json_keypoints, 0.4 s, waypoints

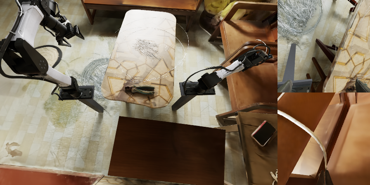R 325 -1023 -152, 49 -73 -47, -85 -28 -44, 0. L 251 353 200, 12 -32 -94, 22 -91 34, 92. Camera -292 4 785, 34 -1 -94, -4 -100 0
{"right": {"points": [266.3, -935.2, -95.2, 333.6, -1020.3, -147.4, 316.6, -1026.0, -156.3]}, "left": {"points": [236.9, 391.1, 312.9, 263.6, 301.7, 219.1, 238.8, 403.6, 181.2]}}

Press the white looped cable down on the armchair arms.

{"right": {"points": [268.1, -940.4, -101.1, 335.5, -1025.4, -153.4, 318.5, -1031.1, -162.2]}, "left": {"points": [237.0, 391.1, 312.9, 263.8, 301.7, 219.1, 239.0, 403.7, 181.2]}}
